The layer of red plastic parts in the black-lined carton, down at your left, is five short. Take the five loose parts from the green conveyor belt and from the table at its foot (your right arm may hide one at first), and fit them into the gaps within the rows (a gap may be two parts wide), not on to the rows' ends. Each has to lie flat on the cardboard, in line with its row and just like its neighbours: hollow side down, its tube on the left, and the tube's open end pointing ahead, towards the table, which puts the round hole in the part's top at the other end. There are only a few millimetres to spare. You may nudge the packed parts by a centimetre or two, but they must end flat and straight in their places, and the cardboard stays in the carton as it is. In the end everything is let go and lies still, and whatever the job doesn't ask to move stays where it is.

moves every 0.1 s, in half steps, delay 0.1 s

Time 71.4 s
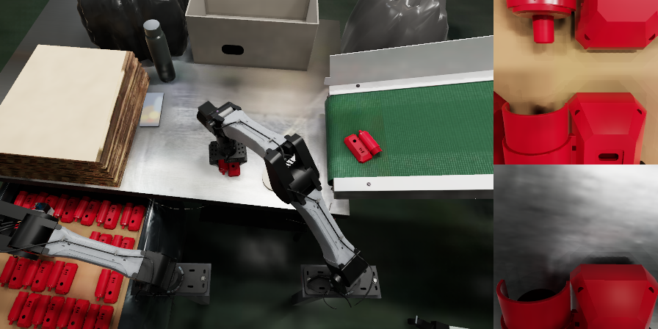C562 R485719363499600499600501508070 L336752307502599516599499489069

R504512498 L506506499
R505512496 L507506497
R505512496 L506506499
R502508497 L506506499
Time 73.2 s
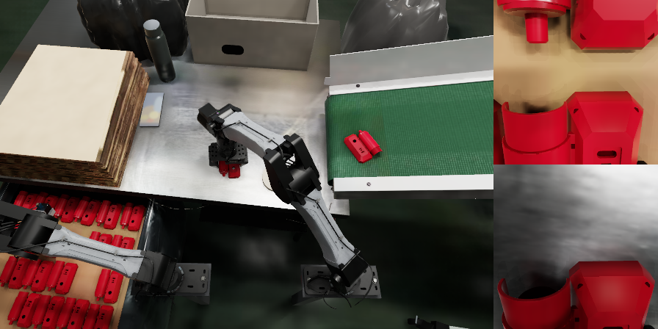C562 R485721363499600499600501508081 L337753307503599516599498489076

R499496502 L496498500499500502488
R499496502 L498498499499500502495
R498496503
R499496502
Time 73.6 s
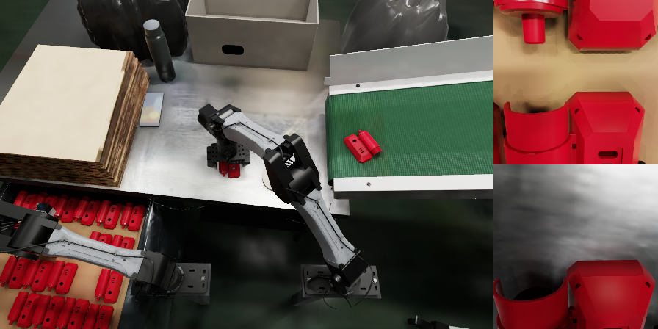C562 R486721362500600498600500508088 L337753307503599516599499489070

R498496503
R499496502 L499496497498500499505
R499496502 L499496497498500499505
R499498502
L496498500
R499498502 L496498500
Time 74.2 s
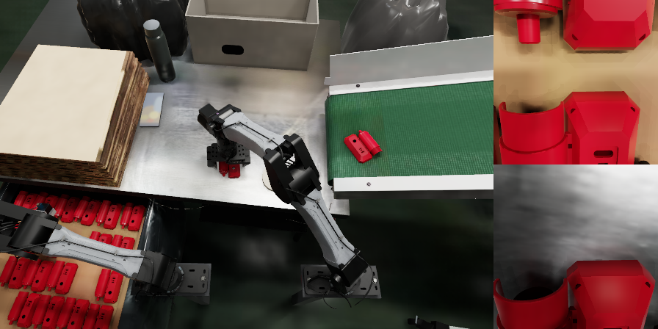C562 R486721362500600498600500508088 L338753307504599516599498489074

R497498501 L496498500
R497484501 L491486499498500503500
R499472502 L488474500500500504500
R501438503 L486468500
R503406502 L486460500499500506500
R534390498501496498500 L486452500500500507500
R571388488501492494500 L486442500500500507500
R613396481502488489500 L483432501499500509500
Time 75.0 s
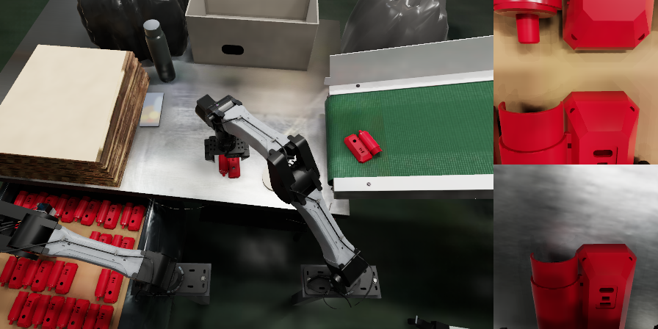C562 R486712363498600500600502509088 L338753307504599516599498489075

R639400485506486490500 L479422503501500510500
R646408489509482489500 L476416501499500509500
R641416493511480490500 L476414497499500506500
R632422495511476490500 L481392488500500504500
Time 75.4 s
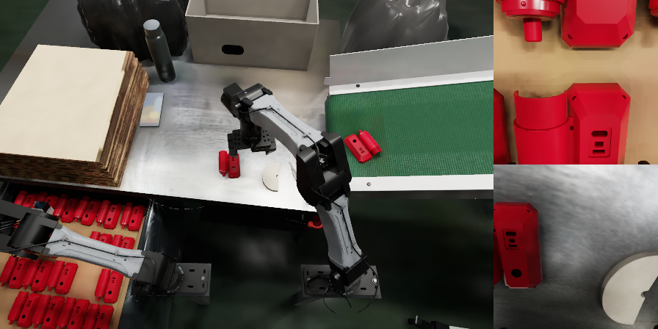C562 R506698361502600501599497512088 L338749306505599516599497489074

R631426494512476489500 L484366481500500504500
R633426491510476487500 L513344475500500507500
R635426487510476487500 L539332472501500510500
R636426486508474486500 L584360479500498507517
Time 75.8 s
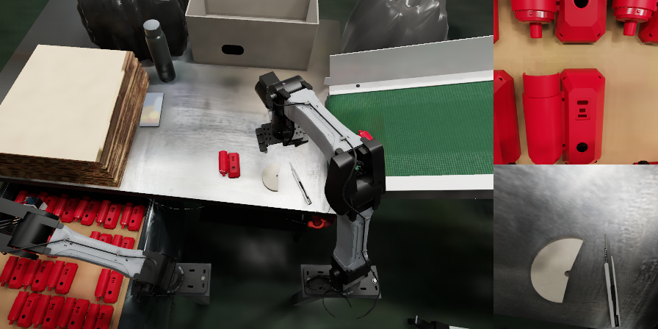C562 R530686361506600507598493520088 L341733305506599515599496489074

R637428484507474485500 L614396491500498507517
R635430483505474484500 L627430504500496504509
R635432480502474485500 L621444514501494510500
R632432476502474485500 L606442523502494515500
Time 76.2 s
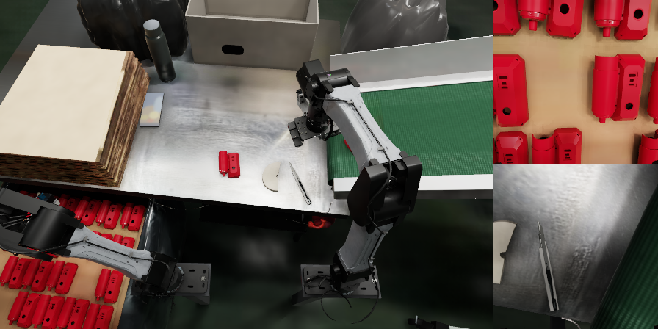C562 R552676361510599512595487527088 L366722303510598514599491490092

R632430476502472485500 L601440523503492518500
R616430480504474486500 L599440522503490518500
R601430485506474487500 L604444522502490515500
R571442488505478489500 L609448525502488513500
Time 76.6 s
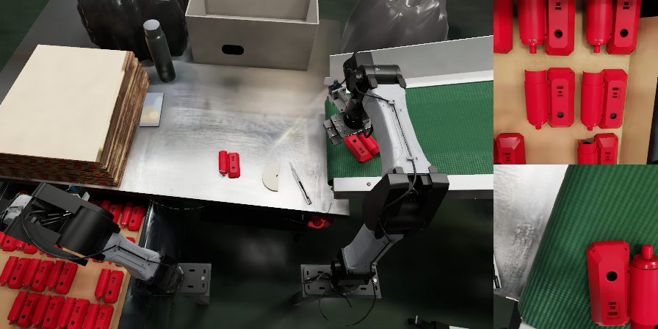C562 R571669359514598513593482533088 L386716306507599514599494491092

R551454487503480492500 L611450529503488511500
R526468488501484494500 L615454534502486508500
R511474490502490497500 L622458536501484506500
R503476492504494498500 L622462543501482503500
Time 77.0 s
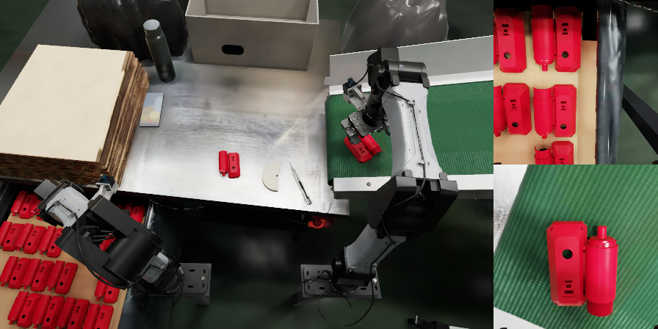C562 R579665358516598514589479540088 L407710311503599515600498490092

R503476495506496499500 L621466544499478502500
R503476495 L615468553499476502500
R503476495 L612472558501472503500
R501478494 L605474565502470504500
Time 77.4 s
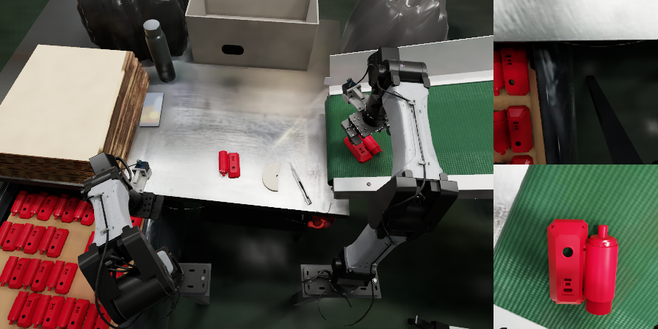C562 R579664358516598514588479542088 L433706321504599513599498488092

R500486496 L598470577504468505500
R501494498 L593464593507468507500
L593462607510468506500
R501504503 L596462611513470506500
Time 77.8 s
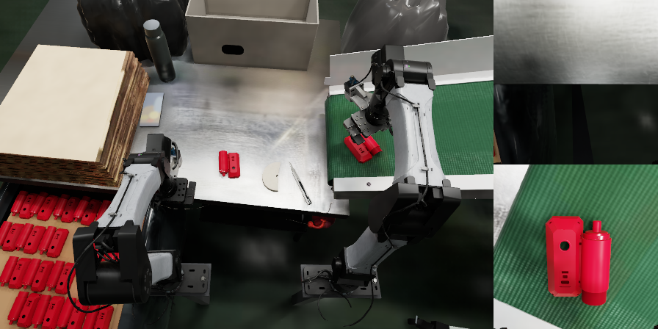C562 R579662357517597517588478541088 L450705329502600509600498492092

R499506502 L597464612514472504500
R499506502 L600464612517474503500
R499506502 L605462612517476503500
R499506502 L595464604515478502500
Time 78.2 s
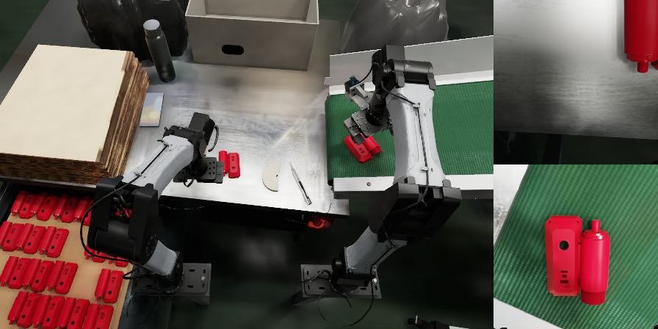C562 R579662357517597517588478541088 L471703346500600510600500499092

R499506502 L585466595513480501500
R499506502 L557470568511484502500
R499506502 L538472549510486504500
R499506502 L514476530507490504500
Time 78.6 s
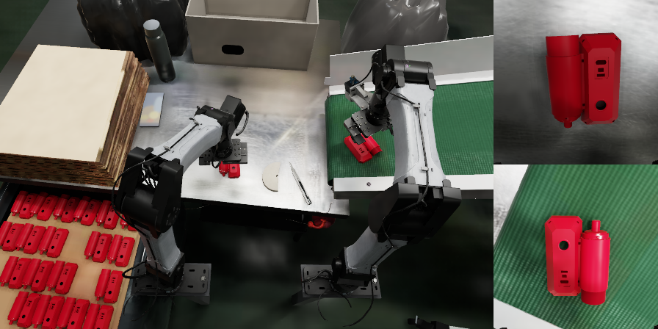C562 R579662357517597517588478541088 L484701357500599512600499505092

R499506502 L501478522507492504500
R499506502 L494478517507496504500
R499504502 L494478517508496505500
R499504502 L496478518510498504500
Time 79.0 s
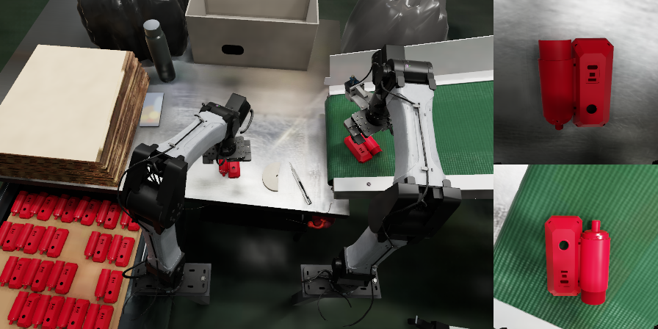C562 R579662357517597517588478541088 L485701357499599511600500507092

R499504502 L496478521510498504500
R499504502 L498480518509500501500
L499486513506500501500
L499494506
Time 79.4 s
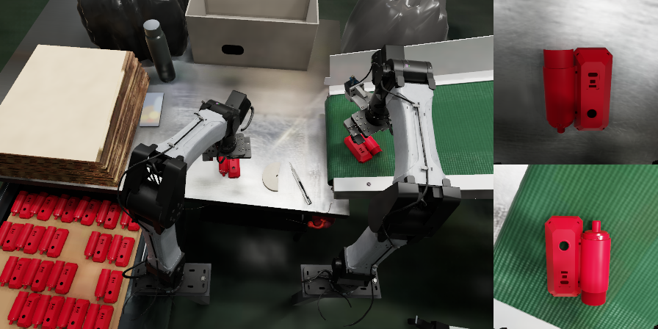C562 R579662357517597516588478541088 L485699359498599514600501507092

L498496503
hold
hold
hold
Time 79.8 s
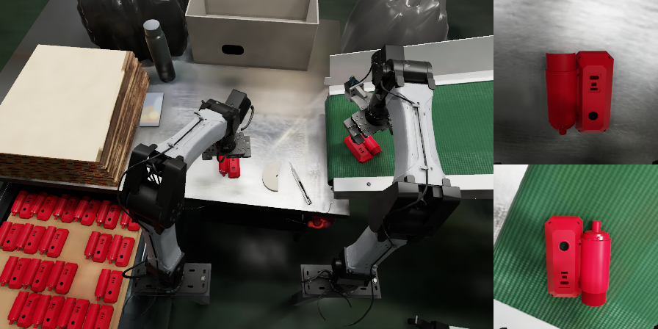C562 R579662357517597516588478541088 L484699360497599515600502508092

R505516503 L501514503
R507532507 L503528507
R511556512 L504556509
R517562518 L503582511
R517558522507502500500 L502594508
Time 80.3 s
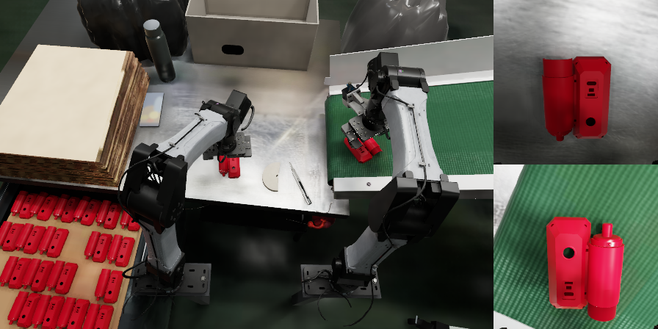C562 R581672357516598512589480542088 L485703361498599515600501508092

R516544527510500499500 L503584511
R514532527513498498500 L505566515
R511526524510498499500 L505552515
R509522520508498498500 L503548511
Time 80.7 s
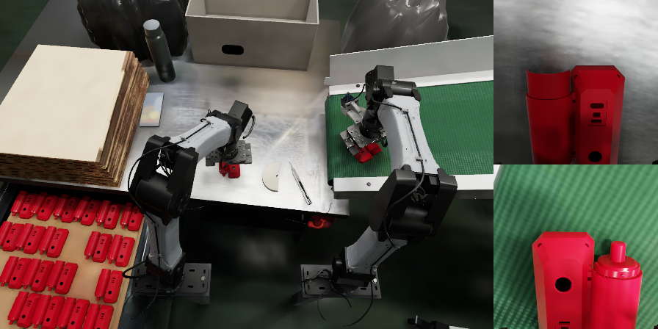C562 R583680359517598513589479541088 L486713362497599515600502508092

R508514517507498500500 L500544504
R506514513 L497540501
R507514511 L497538498
R506516509 L495538497
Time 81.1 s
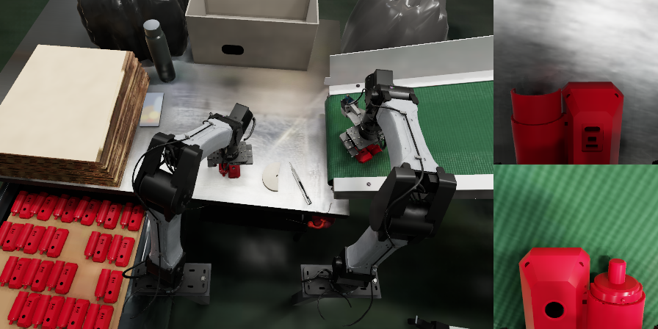C562 R584683360517597515589478540088 L486716364498599516600501507092

R505516508 L493538496
R505516508 L493540496
R503510507 L493534496
R501504506 L492528495
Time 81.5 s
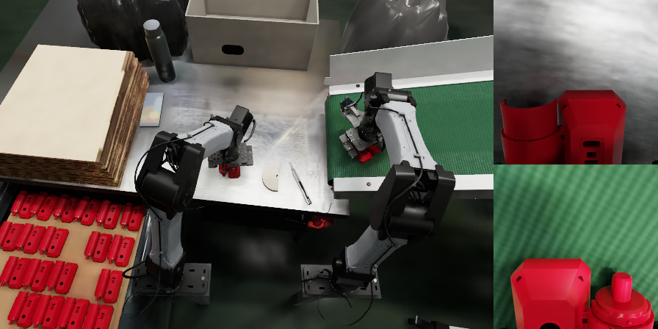C562 R584685361517597515589478540088 L487719364498599516600501507092

R502504504 L493522493
R502504504 L491522492
R502504504 L491522492
R502504504 L492522490
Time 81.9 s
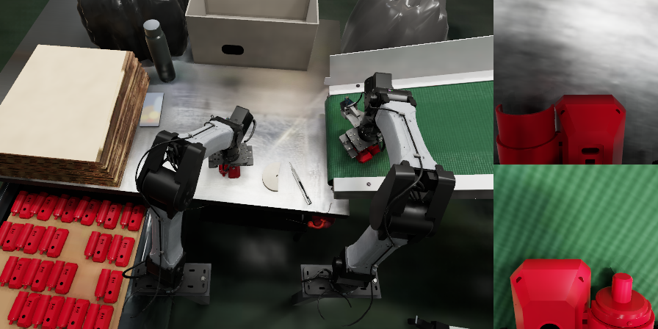C562 R584685361517597515589478540088 L486720364498599516600501507092

R502504504 L492518490
R502504504 L496512495
R502504504 L498506499
R502504504 L499504497
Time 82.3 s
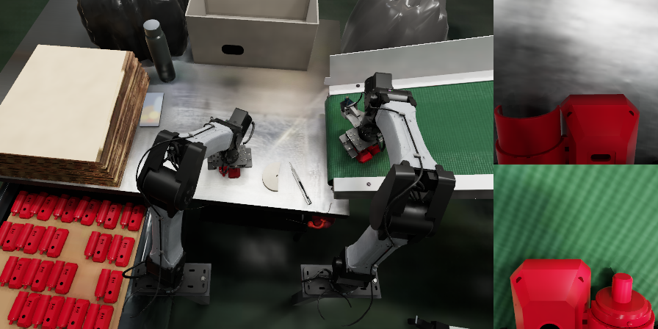C562 R584685361517597515589478540088 L486721364498599515600501507092

R502504504 L499504497
R502504504 L499504497
R502504504 L498504496
R501500506501500498494 L499502497500498500490
R500498504501500498494 L498498496498498499490
R500498504500500500470 L498498496498498499468
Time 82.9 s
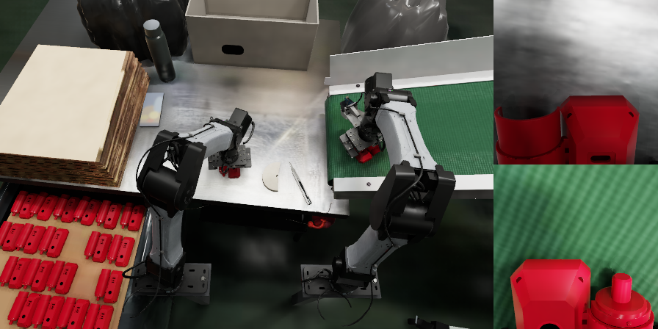C562 R584685361517597516589478540084 L486721364498599516600501507085

R501500503500500500474 L499498494498500499473
R500500500500500500487 L500498496498500499486
R500500500500500500487 L501498494498500499487
R500498500500500500487 L501498494498500499487
L501498494
L501498494
R497486501 L500484496
R494474501 L502472497
R479444499498496499490 L495438497
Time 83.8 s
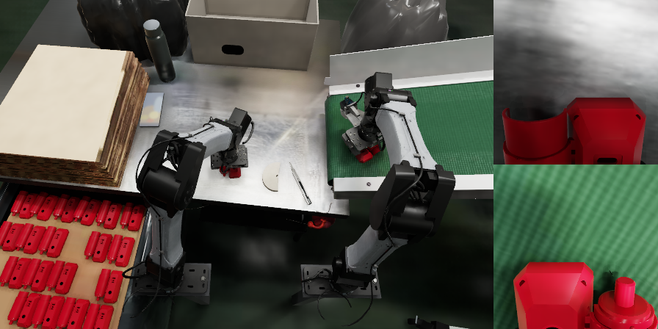C562 R584685361517597516589478540069 L485721364498599516600501507070

R466416498498494499490 L488406497
R425434496493478500490 L445396501509502501490
R391470486485462502490 L411394511522504499490
R370518478475450503490 L377418508525506501490
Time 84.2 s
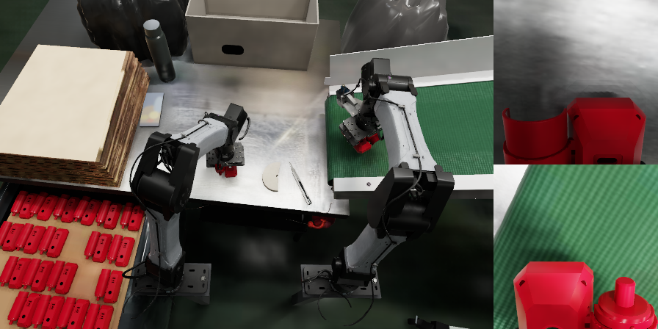C562 R575676365515597519584477549069 L478713363497599515600502508070

R367538479474444505490 L362444502526508504490
R369540487478440505490 L365460508527512505490
R368538489481438507490 L370462516532516506490
R367540490483438508490 L376452514534518507490
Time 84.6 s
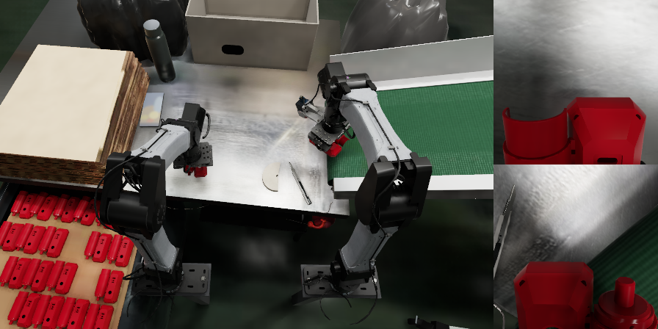C562 R553684363509599509565487575069 L453710358494598520599504511070

R365540494484436511490 L378446507535520508490
R363536500489436514490 L387442484532522508490
R360532505492436516490 L396442463529522511490
R358530506494436517490 L416440438521522511490
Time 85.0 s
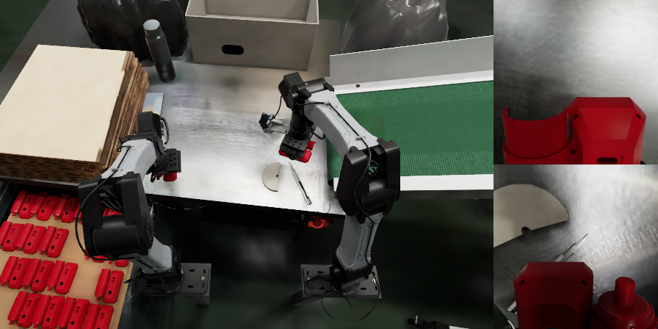C562 R532693362503600502537497593069 L431707352492595529599505509070

R358530506494434517490 L429442421518522513490
R357532503496434518490 L439448408510520514490
R358532501495434520490 L443458394504520512490
R357530498496434521490 L435474396499520509490
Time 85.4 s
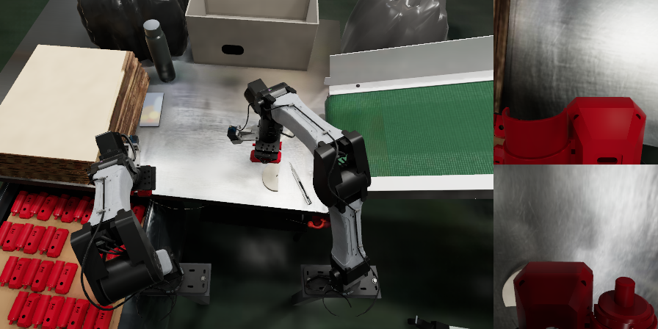C562 R509701364496600498504502600069 L417701336487593534599511507070

R357530498496432521490 L429488399495522504490
R381540494497442520490 L419506414493524500490
R404546492497452517490 L413516427494528499490
R445544490495470511490 L403526447495530497490
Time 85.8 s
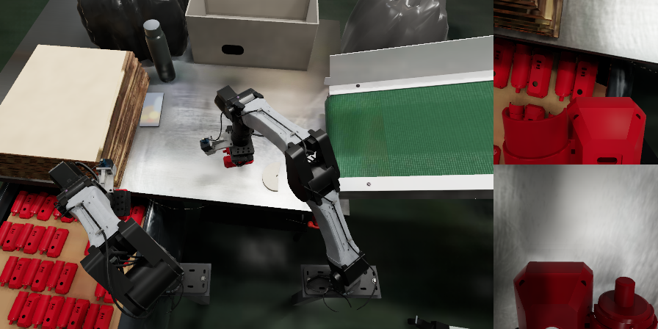C562 R490710365489599494474503597069 L403705317490596526599509507070

R468534494497482508490 L387522465498530499490
R482512498500490507490 L376520477499528502490
R489500495499494506490 L367522479500526504490
R494498491498496503490 L365524475500524504490
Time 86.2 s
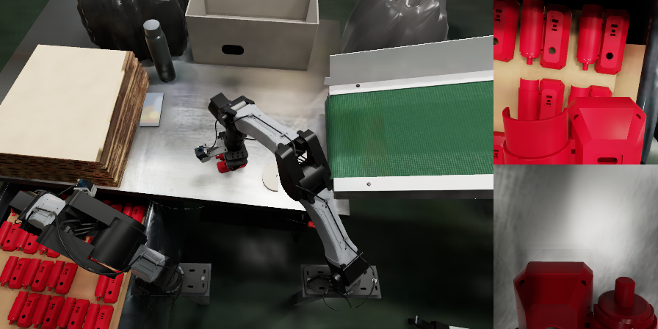C562 R487715365487599494468501595069 L388713308499598520600501500070

R496496488496496502490 L365528470498522503490
R498496487494498501490 L376524472496518502490
R498496487494498501490 L392522473494516501490
R498496487 L424510479496514500490
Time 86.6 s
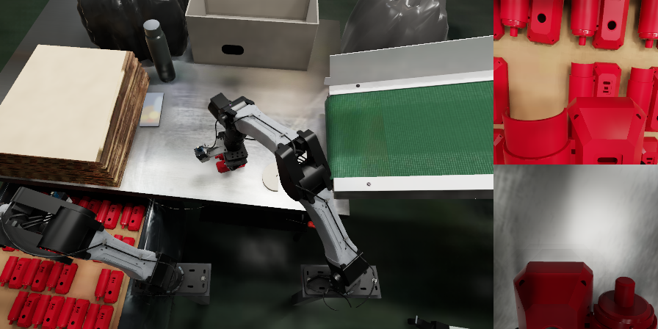C562 R486715366486599494467501595069 L365722302501598517600500493070

R500496488 L447502483497512498490
R501496491 L475492491498508499490
R500496493 L489486498498506499490
R500496496 L496484502
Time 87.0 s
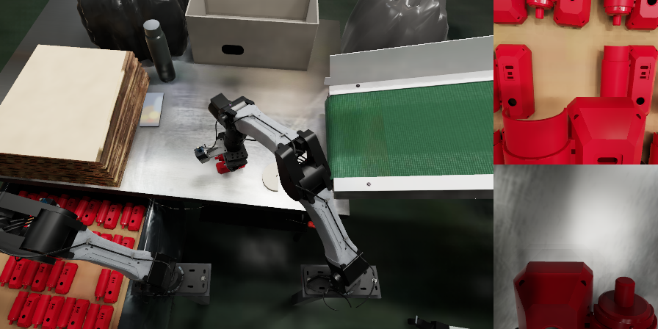C562 R486715364486599492467503594069 L359724299502599515599499490070

R498496499 L495484504
R497496501 L494484506
R497496501 L491484506
R498496503 L492486505
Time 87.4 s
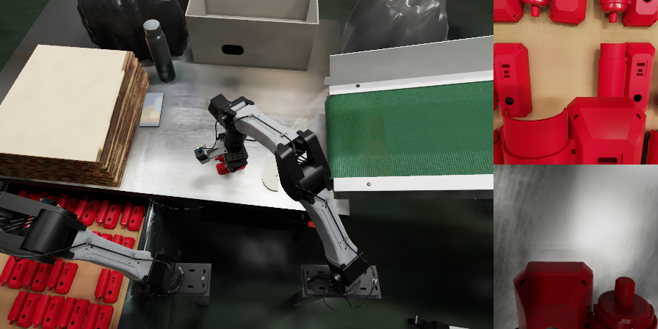C562 R486715364486599492467503594069 L359723299503599515599499489070

R498496503 L497490505
R498496503 L502496504
R498496503 L502498504
R498496503
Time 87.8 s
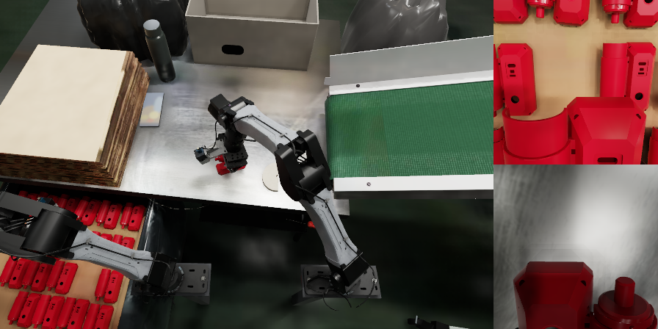C562 R486715364486599492467503594069 L359723299503599515599499489070

R498496503
R498496503 L496498502
hold
hold
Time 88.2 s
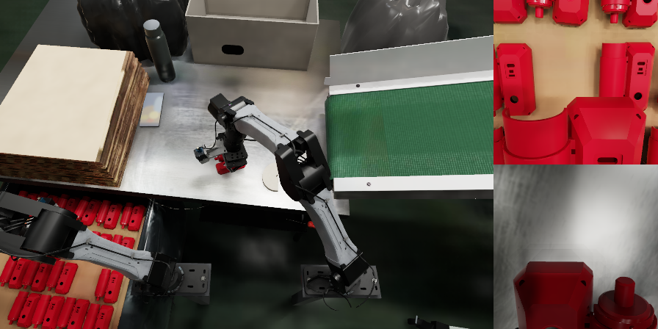C562 R486715364486599492467503594069 L359722299503599515599499489070

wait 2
L497512505
L496526510
L492554516
L490578524
L491574522
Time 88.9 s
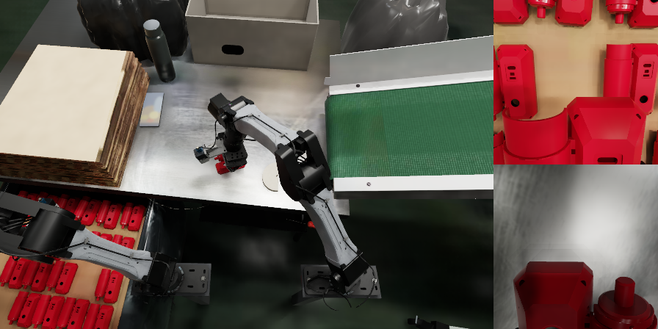C562 R486715364486599492467503594069 L358728300503599515599498488070

L491578525
L490578524
L491572522
L496564518
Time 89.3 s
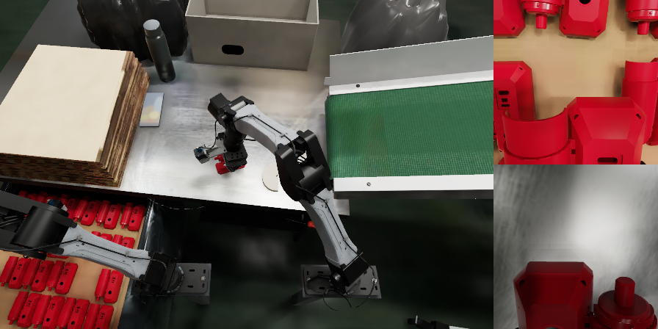C562 R486715364486599492467503594069 L356739303504599514599498487070

L494550517
L493532512
L496520510
L499512506
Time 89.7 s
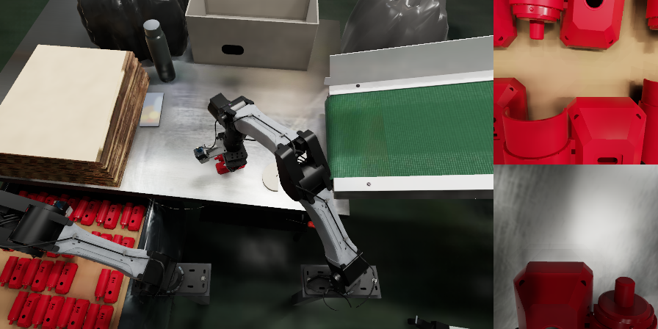C562 R486715364486599492467503594069 L356744305504599515599498488070

L499508506
L501508506
L502508504
L505518503
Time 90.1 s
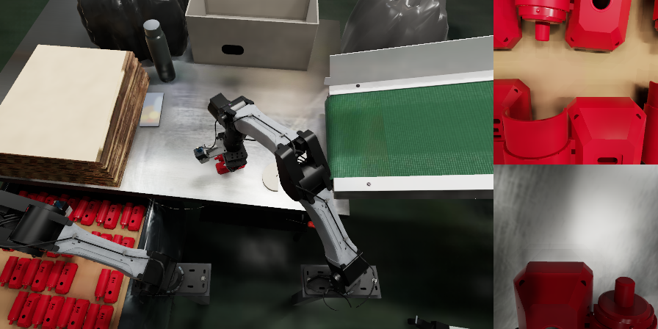C562 R486715364486599492467503594069 L355744305503599515599499488070

L506528501
R502510501 L509534501
R502518501 L510532499
R502524501 L510526499
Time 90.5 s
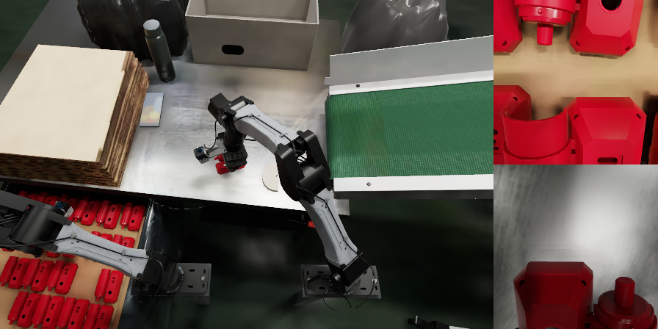C562 R486715364486599492467503594069 L355748306502599515599500489070

R500524500 L508518498
R504530498 L508516498
R504534498 L510518499
R504538498 L511520497
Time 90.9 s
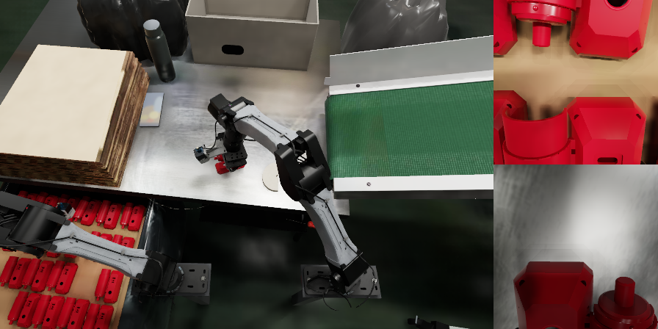C562 R486716364485599493467502594069 L354750306501599515599500489070

R503536499 L513522498
R503532499 L513518498
R504532498 L511512497
R505528496 L510508499
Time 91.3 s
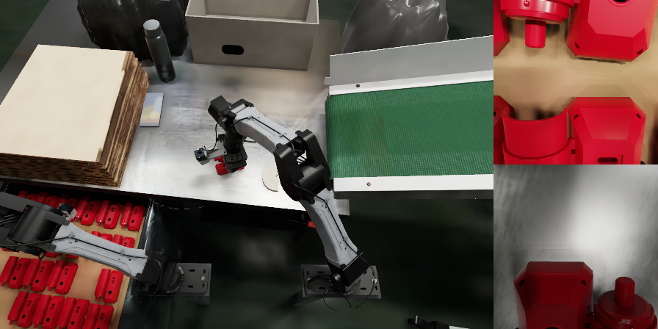C562 R485717365485599493467501594069 L355752306502599515599500489070

R505526496 L510506499
R505528496 L510506499
R505526496 L511506497
R505524496 L510506499
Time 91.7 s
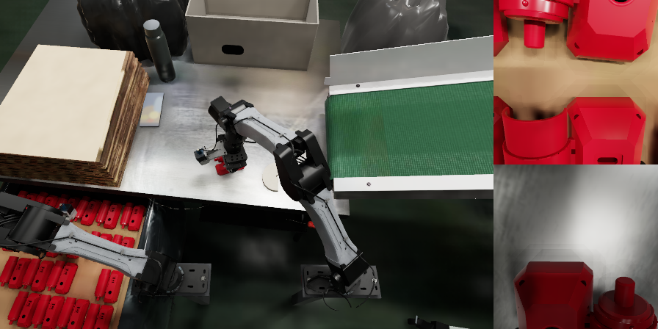C562 R485718365485599493467501594069 L355752306502599515599500489070

R504518498 L508504498
R503510499
hold
hold
